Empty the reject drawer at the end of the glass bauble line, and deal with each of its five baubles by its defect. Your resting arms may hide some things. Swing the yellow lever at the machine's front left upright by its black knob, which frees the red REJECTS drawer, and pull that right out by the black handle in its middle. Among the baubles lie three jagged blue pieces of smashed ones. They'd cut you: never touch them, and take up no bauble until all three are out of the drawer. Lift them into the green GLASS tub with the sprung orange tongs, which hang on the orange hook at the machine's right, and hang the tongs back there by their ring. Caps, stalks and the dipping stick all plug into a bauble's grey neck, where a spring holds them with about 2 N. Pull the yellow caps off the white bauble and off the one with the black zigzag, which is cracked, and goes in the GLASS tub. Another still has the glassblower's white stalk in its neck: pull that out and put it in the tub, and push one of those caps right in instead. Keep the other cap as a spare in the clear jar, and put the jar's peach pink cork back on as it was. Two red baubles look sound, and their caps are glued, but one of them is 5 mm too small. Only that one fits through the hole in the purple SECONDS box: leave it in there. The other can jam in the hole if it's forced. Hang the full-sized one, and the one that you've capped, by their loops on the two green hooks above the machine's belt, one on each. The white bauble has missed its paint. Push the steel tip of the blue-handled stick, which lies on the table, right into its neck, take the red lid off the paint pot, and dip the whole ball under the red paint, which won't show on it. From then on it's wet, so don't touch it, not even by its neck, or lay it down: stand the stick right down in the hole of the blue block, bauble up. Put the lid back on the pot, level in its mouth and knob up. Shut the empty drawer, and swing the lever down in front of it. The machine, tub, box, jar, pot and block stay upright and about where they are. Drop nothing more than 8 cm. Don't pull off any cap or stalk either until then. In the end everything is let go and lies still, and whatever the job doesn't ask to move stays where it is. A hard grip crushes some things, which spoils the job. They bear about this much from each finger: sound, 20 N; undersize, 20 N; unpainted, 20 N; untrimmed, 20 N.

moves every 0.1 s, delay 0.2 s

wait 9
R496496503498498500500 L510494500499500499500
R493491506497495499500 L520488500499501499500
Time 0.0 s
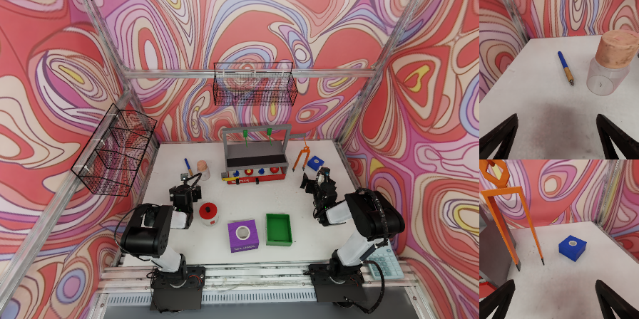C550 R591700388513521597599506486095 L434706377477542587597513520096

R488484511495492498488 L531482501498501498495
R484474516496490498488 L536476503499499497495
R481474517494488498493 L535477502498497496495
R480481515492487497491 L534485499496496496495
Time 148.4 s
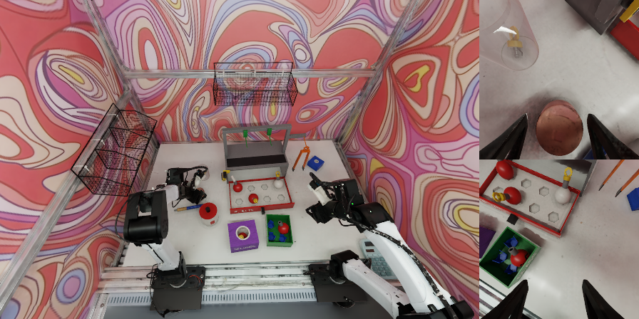C550 R573684336471582550587500550063 L450718376535581547582497442073

L500500500501500500495
L500500500501500500495
L500500500501500500495
L500500500501500500495
L500500500501500500495
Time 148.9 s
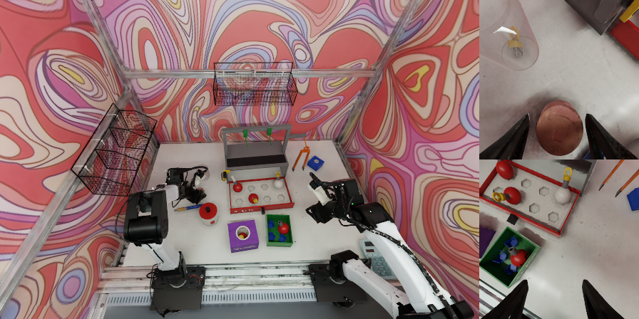C550 R573684336471582550587500550063 L450718376535581547582498442066

L500500499500500500495
L501501498500500500495
L501501498500500500495
L500501498500500500495
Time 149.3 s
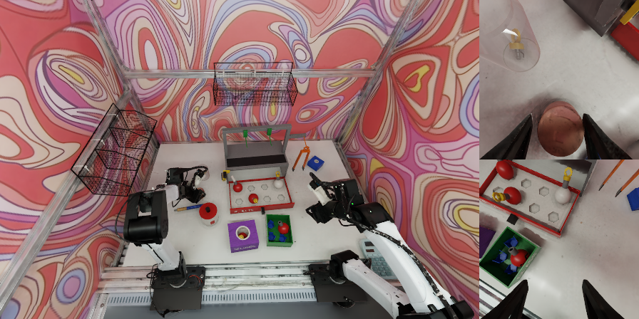C550 R573684336471582550587500550063 L450717376535581547582498442060

L500500499500500500495
L500499500500500500495
L500499500500500500495
L500499500500500500495
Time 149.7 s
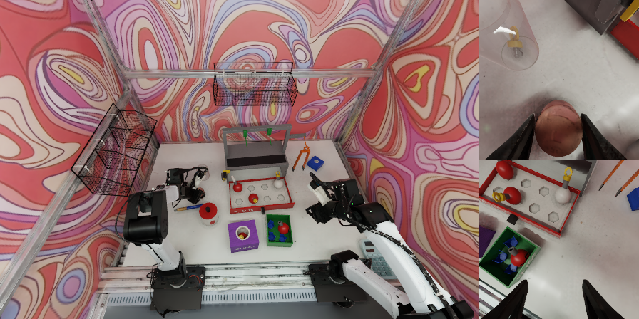C550 R573684336471582550587500550063 L450718376535581547582498442054

L500499500500500500495
L500499500500500500495
L500499500500500500495
L500488500500500500509
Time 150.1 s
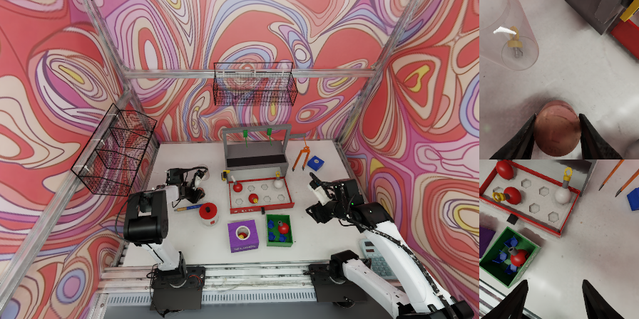C550 R573684336471582550587500550063 L450718376535581547582498442051

L500478500
L500459505
L500445512500500501500
L501441524498500502500
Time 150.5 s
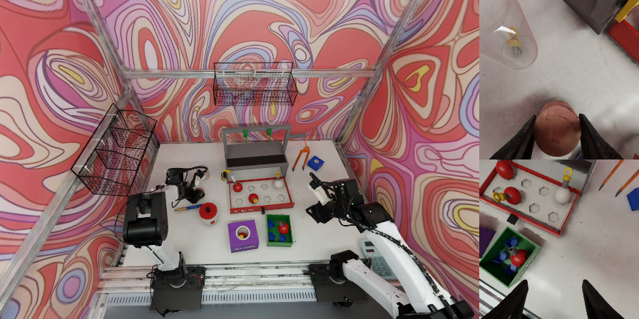C550 R573684336471582550587500550063 L450714375535581547582497442051

L502446530495500502500
L502464531491499503500
L501484529488498503500
L501499524485498503500
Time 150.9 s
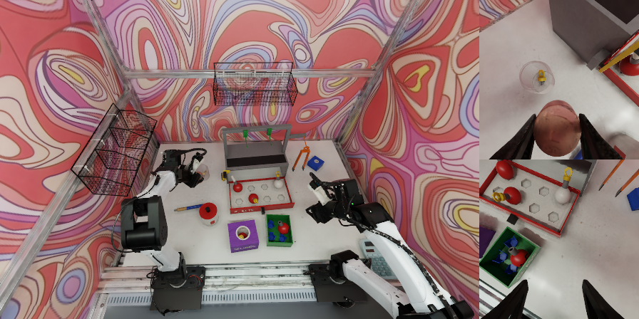C550 R573684336471582550587500550063 L451693386535578552581503441051

L500507524486498503500
L499508525489498504500
L499511522490498503500
L499512518491498503500
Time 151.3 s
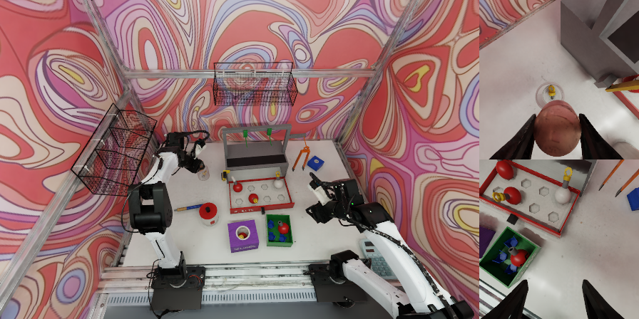C550 R573684336471582550587500550063 L452688400533583545581500441051

L500515513493498502500
L500516509494498502500
L501517506495499502500
L500515507497499502500
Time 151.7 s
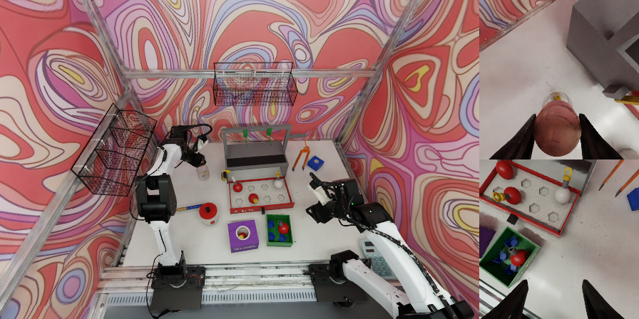C550 R573684336471582550587500550063 L452690405531586541581499442051

L499513507498499501500
L500512507
L500514509
L501515509
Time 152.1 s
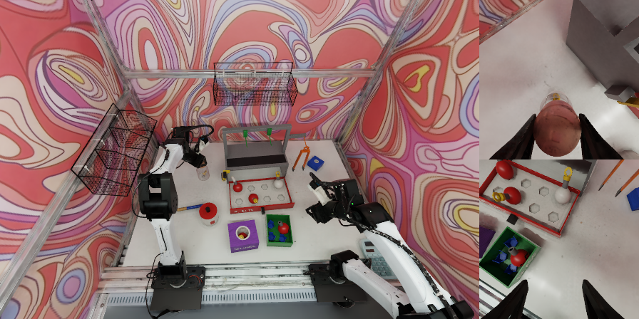C550 R573684336472582550587500550063 L453693405530587539581498442051

L501513508
L500511507
L499509506
L499509505
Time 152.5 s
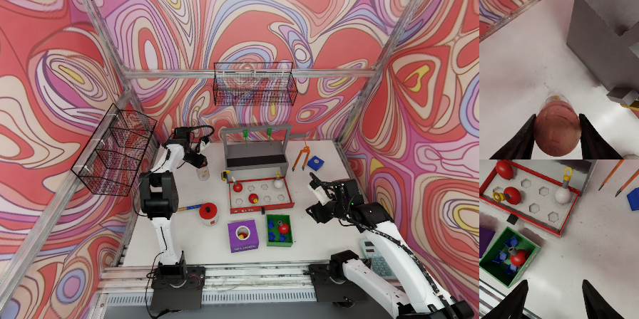C550 R573684336472582550587500550063 L453694406531587539581498442051

L499509505
L499509505
L499508504
L499503504
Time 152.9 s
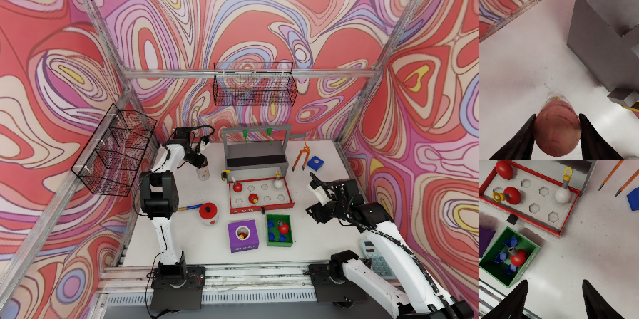C550 R573684336472582550587500550063 L453696407530587539581498442051

L499497503
L500495503
L500497501
hold
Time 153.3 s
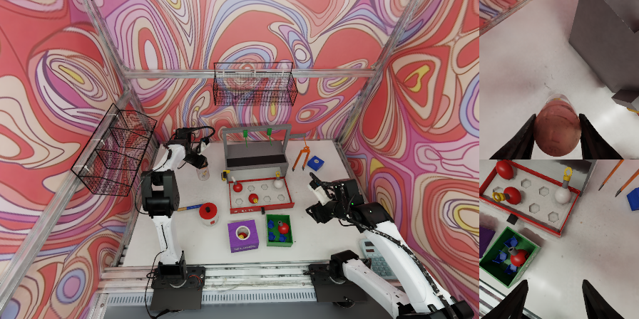C550 R573684336472582550587500550063 L453697408529587538582498442051

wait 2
L499501496
L498502494
L498502493
L498502492
L498499494
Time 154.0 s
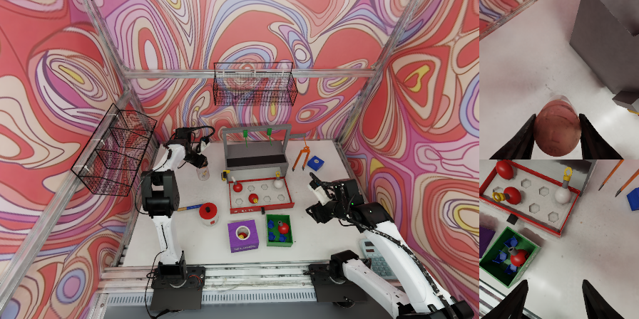C550 R573684336472582550587500550063 L453697408529587539582498442051

L498497494
L497497494
L498497494
L498497494
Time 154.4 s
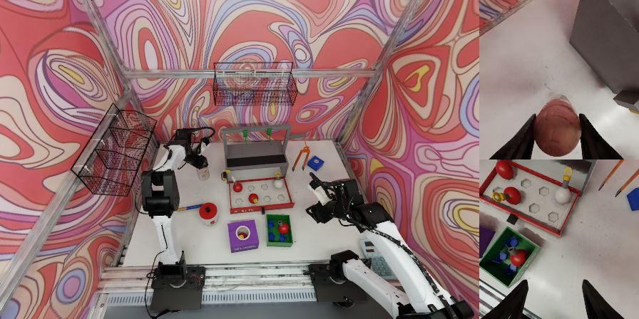C550 R573684336472582550587500550063 L453698408529587539582498442051

L499497495
L499497496
L500497498
L500498499
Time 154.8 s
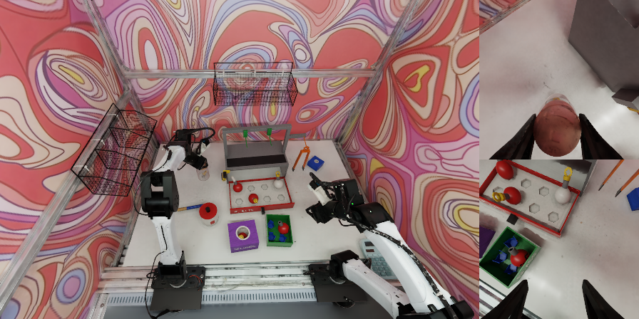C550 R573684336472582550587500550063 L453698406530587539582498442051

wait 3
L499497500
L497496499
L497496499
L497497500
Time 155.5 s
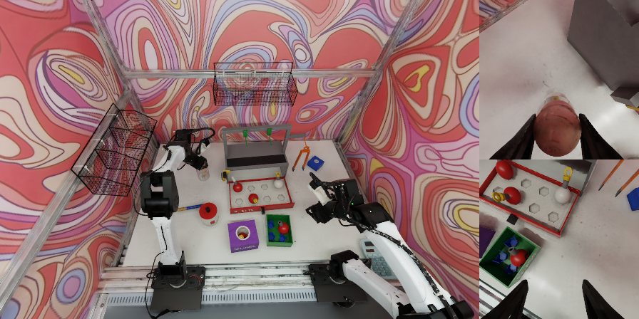C550 R573684336472582550587500550063 L453697406530588538582498442051

L498499500
L498500501
L498500501
L497500501
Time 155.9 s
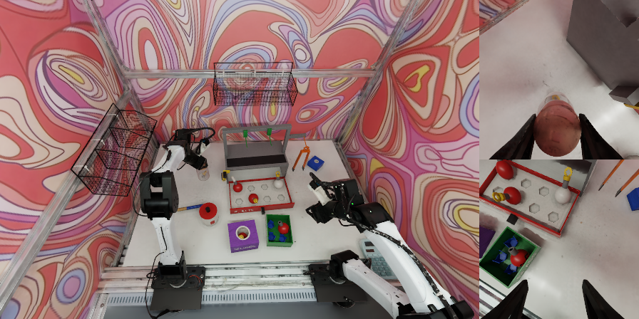C550 R573684336472582550587500550063 L453697405529587539581498442051

L497500501
hold
hold
hold
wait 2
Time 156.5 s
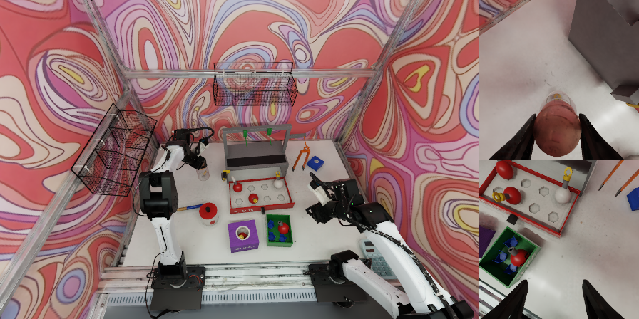C550 R573684336472582550587500550063 L452696406530587539582498442051

L501501500
L501503500
L500503500
L500503500
L500503500
L500503500
L500503500499500500521
L500503500500500500521
L500503500500500500512
L500503500
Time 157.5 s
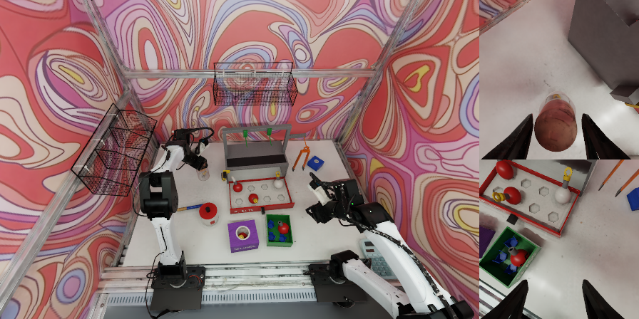C550 R573684336472582550587500550063 L452696406530587539581498442071

L500502500
hold
hold
hold
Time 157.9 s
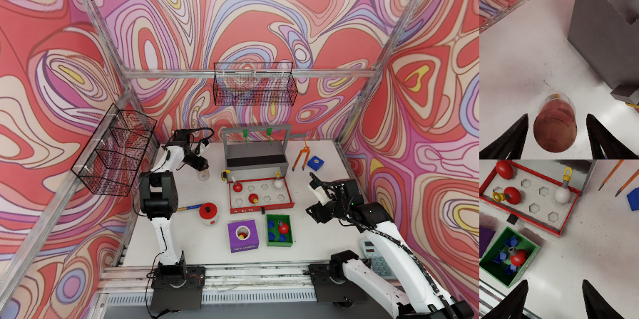C550 R573684336472582550587500550063 L452697405530587539581498442071

hold
hold
L500501500501500498500
L500502500502500496500
L499502500504499493500
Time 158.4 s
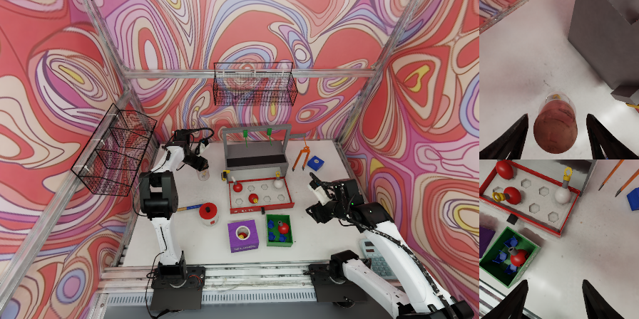C550 R573684336472582550587500550063 L452697405530587539581498442071

L498499501507499490500
L499494503508499490500
L501490506509499491500
L503487508508500494500
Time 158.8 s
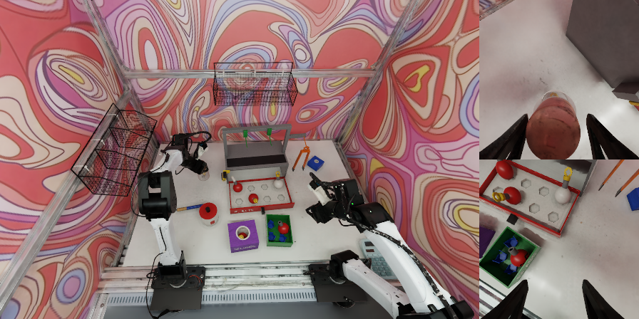C550 R573684336472582550587500550063 L451702403536584540581492442071

L504488507506500496500
L502489505504499497500
L501491503502499498500
L501492502
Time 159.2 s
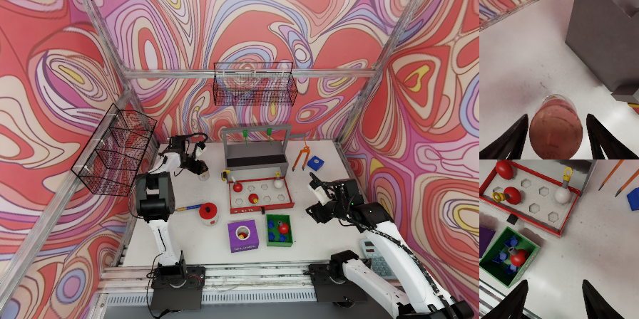C550 R573684336472582550587500550063 L451701405540581544581492441071

L500493502
L500495502
L500496501
L499497501
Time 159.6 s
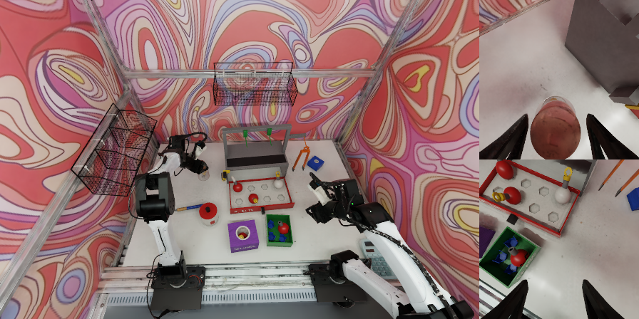C550 R573684336472582550587500550063 L452699405541580545581491442071

L499497501
L499498501
hold
L500498501
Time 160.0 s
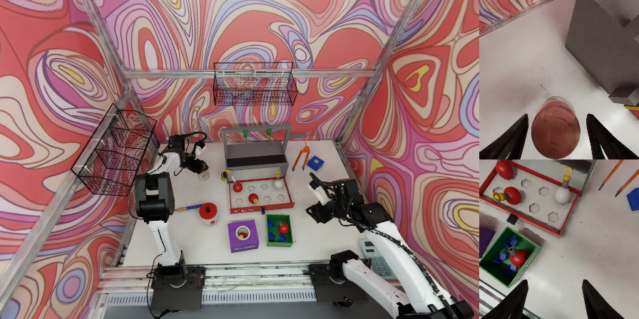C550 R573684336472582550587500550063 L452699405541580545581491442071

hold
hold
hold
L500502499500500500495
L500501499500500500495
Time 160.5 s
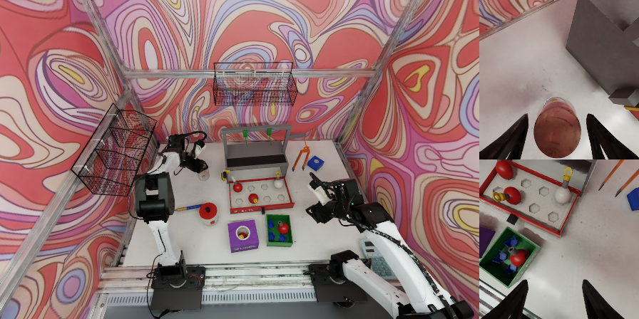C550 R573684336472582550587500550063 L452698405540579546581492442071

L500501500500500500495
L500501500500500500495
L500501500500500500495
L500501500500500500495
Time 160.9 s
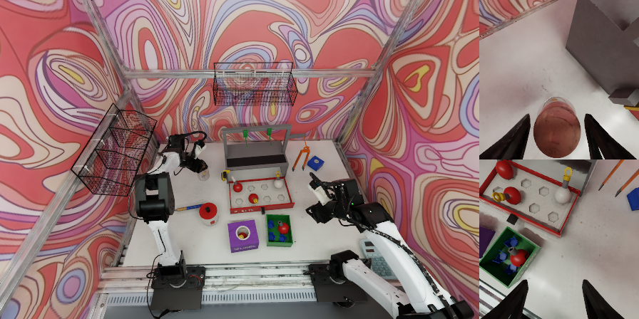C550 R573684336472582550587500550063 L452698405540579546581492442064

L500501500500500500495
L500501500500500500495
L500501500500500500495
L500501500500500500495
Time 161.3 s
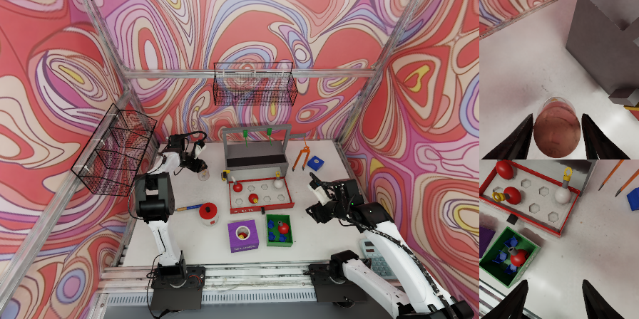C550 R573684336472582550587500550063 L452698405540579546581492442058

L500501500500500500495
L500501500500500500495
L500501500500500500495
L500501500500500500495
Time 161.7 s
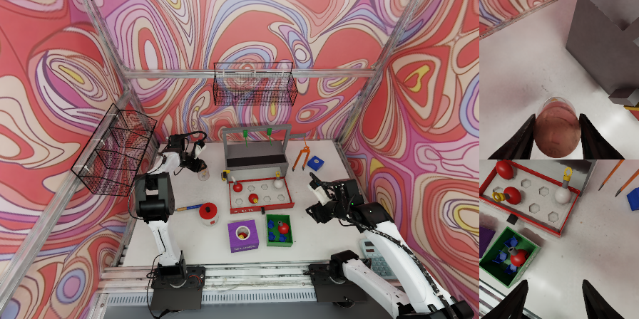C550 R573684336472582550587500550063 L452698405540579546581492442052

L500501500500500500495
L500501500500500500495
L500497500500500500509
L500494499
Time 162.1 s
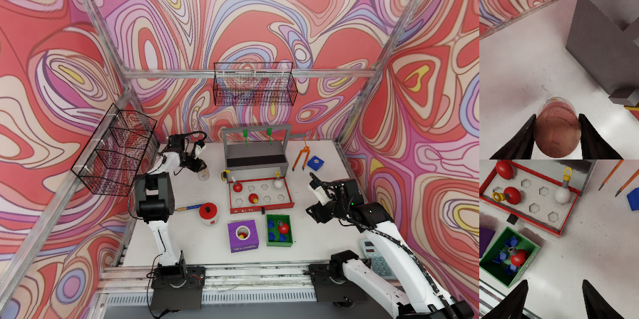C550 R573684336472582550587500550063 L452698405540579546581492442051

L500490499
L500486499
L500487500
L500488501
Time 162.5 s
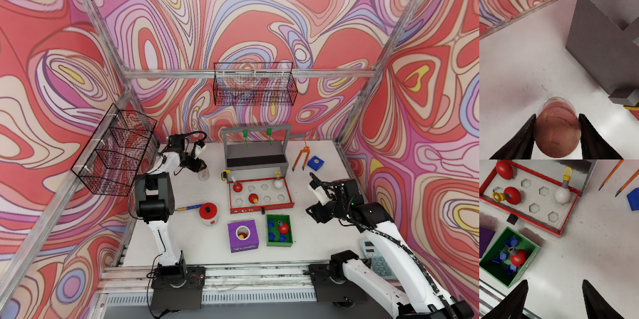C550 R573684336472582550587500550063 L452698405540580545581491442051

L500491501
L500493500
L500494500499500502500
L500496500498500504500
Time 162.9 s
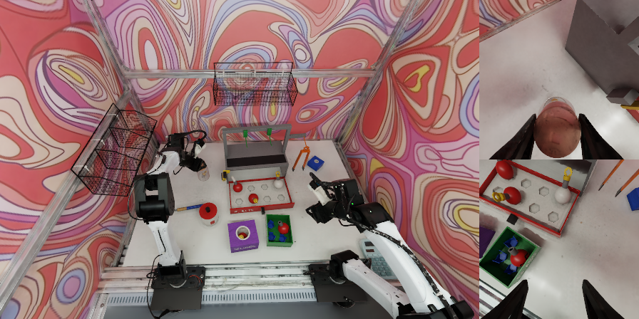C550 R573684336472582550587500550063 L452697405540579545581492442051

L499501500496500508500
L499508499493500512500
L498513497492500512500
L500520496491501511500
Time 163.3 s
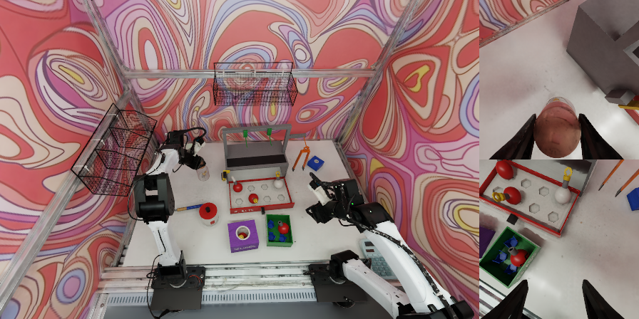C550 R573684336472582550587500550063 L450692406537581546582494443051

L500527495491501509500
L499529495491501507500
L499526496493501505500
L500522498495501504500
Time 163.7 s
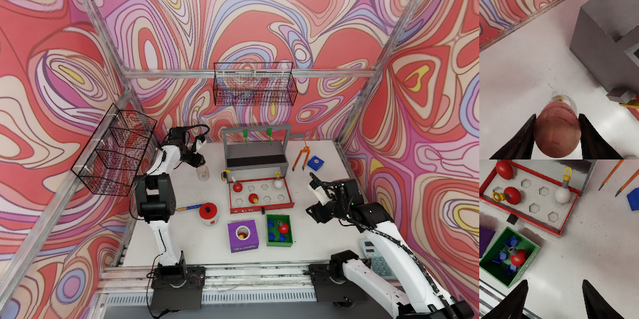C550 R573684336472582550587500550063 L450692406532585543583498444051

L501520499496502504500
L501520500496502504500
L502518500496501503500
L501512500497501502500
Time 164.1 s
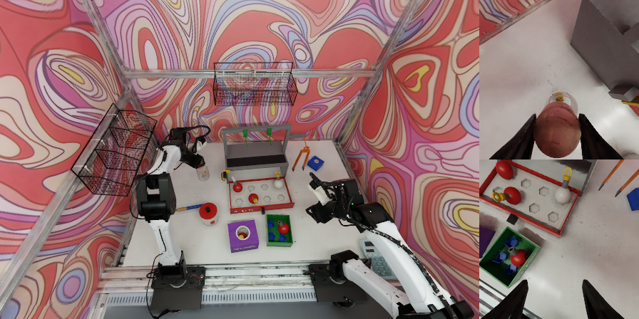C550 R573684336472582550587500550063 L450694405530586541582498443051

L500504500
L499498501
L500498501
hold
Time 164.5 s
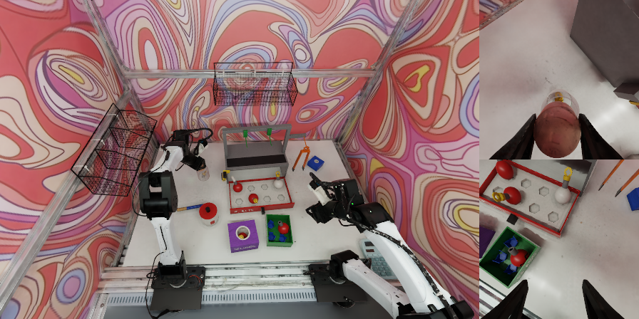C550 R573684336472582550587500550063 L451698405529588538582498443051

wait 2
L502499500
L503499500
L503499500
L503499500
L502499500
hold
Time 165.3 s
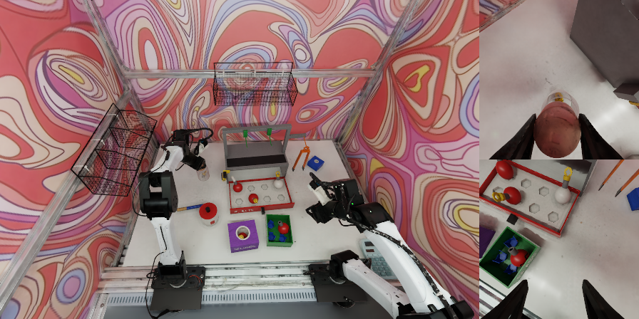C550 R573684336472582550587500550063 L451697405529588538582498442051

hold
hold
L501499501
L502498501
L502498501
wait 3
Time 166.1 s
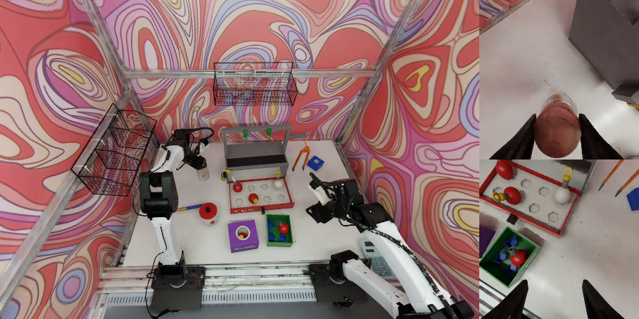C550 R573684336472582550587500550063 L452697406529587539581498442051

hold
L499504500
L499507500
L499507500
L499507500
L499507500
L499507499
L499507499500500500521
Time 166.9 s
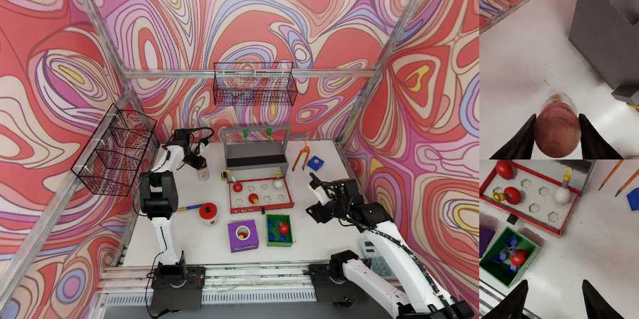C550 R573684336472582550587500550063 L452697406529587539582498442051

L499506498499500500521
L499503499500500500512
hold
hold
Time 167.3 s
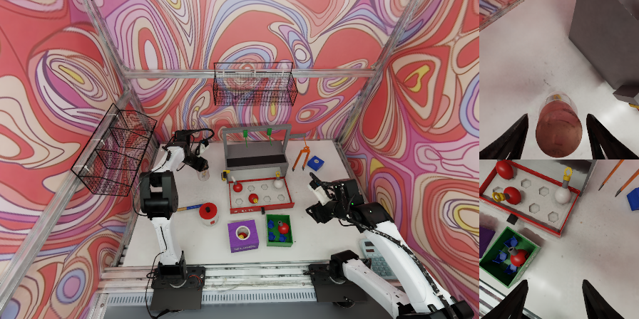C550 R573684336472582550587500550063 L452698406529587539582498442071

hold
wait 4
L500499499504500500500
L500499499508500499500
L500496499512500499500
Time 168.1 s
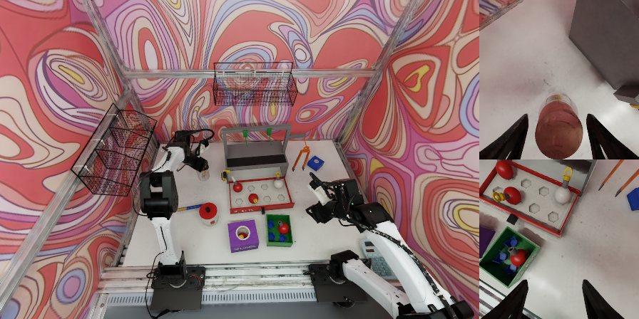C550 R573684336472582550587500550064 L452700405529587539582498442071

L500483505517501499500
L501473511517501499500
L501472513515501499500
L501476512511501499500
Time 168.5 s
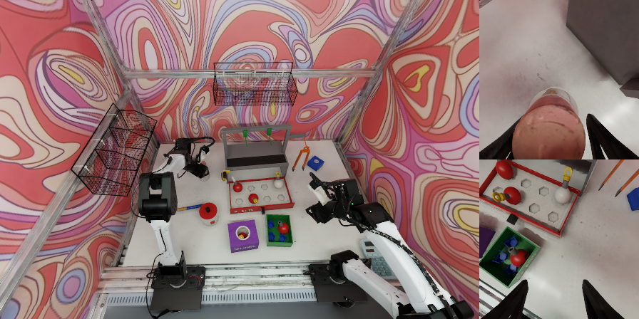C550 R573684336472582550587500550064 L452705402529586543582501442071

L501481507507501499500
L501482504506501499500
L501483503505501499500
L501484503505501499500
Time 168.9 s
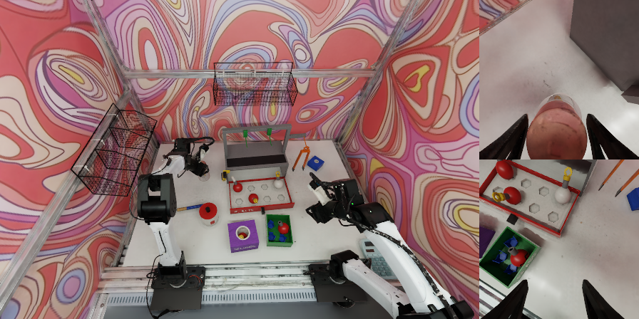C550 R573684336472582550587500550064 L452703404529583547582504443071

L501488502503501499500
L501495501
hold
hold
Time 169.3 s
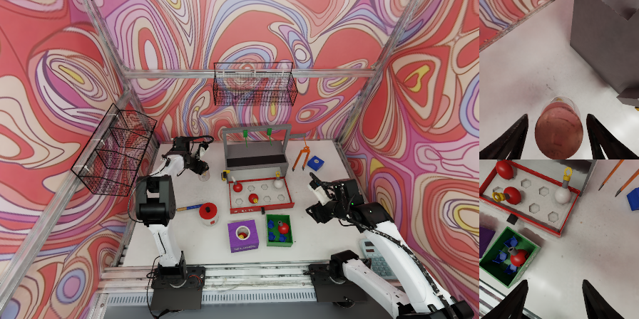C550 R573684336472582550587500550064 L452699405530581551581506442071

hold
hold
L499501500500500500495
L499501500500500500495
L500501500500500500495
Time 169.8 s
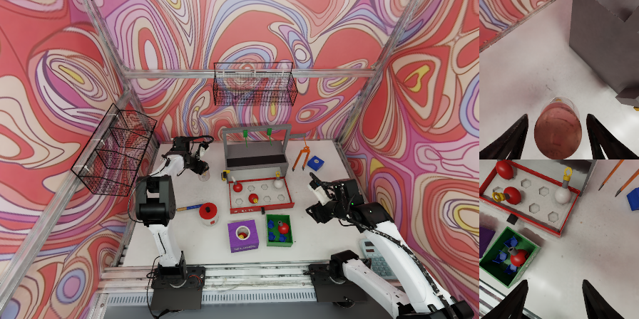C550 R573684336472582550587500550064 L453699405530581551581506442070

L500501500500500500495
L500501500500500500495
L500501500500500500495
L500501500500500500495
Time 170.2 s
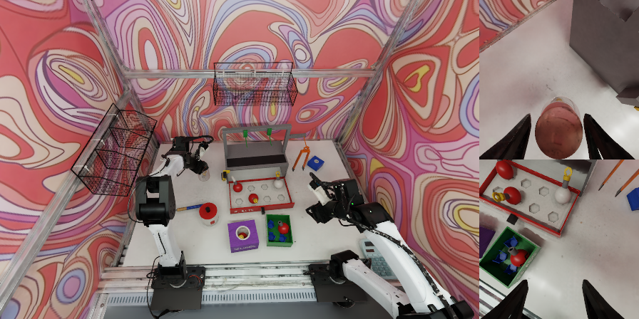C550 R573684336472582550587500550064 L452698405530581551581506442063

L500501500500500500495
L500501500500500500495
L500501500500500500495
L500501500500500500495
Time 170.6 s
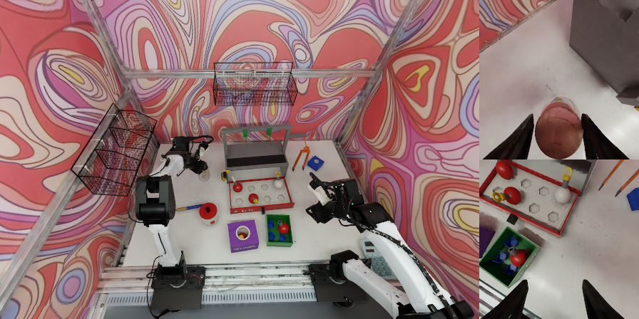C550 R573684336472582550587500550064 L452698405530581551581506442056

L500501500500500500495
L500501500500500500495
L500501500499500501495
L500501500499500501495
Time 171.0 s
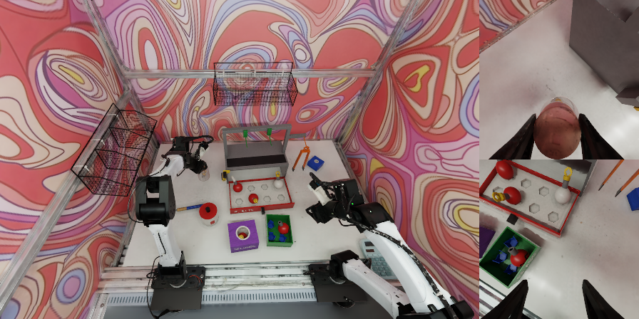C550 R573684336472582550587500550064 L452698405531581551581506442051

L500501500500500500495
L500497500500499500509
L500493500
L500489500
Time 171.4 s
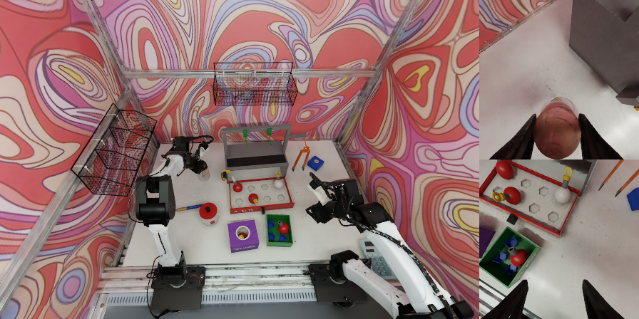C550 R573684336472582550587500550064 L452698405531581551581506442051

L500486500
L500486500
L500488501
L500490500
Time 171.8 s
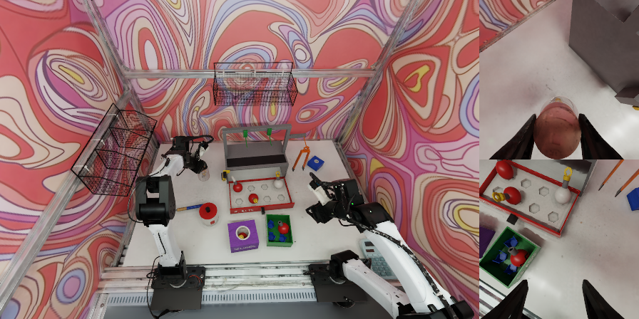C550 R573684336472582550587500550064 L452698405531581550581505442051

L500490501
L500491501496499501500
L500493502492499501500
L500498502489499501500
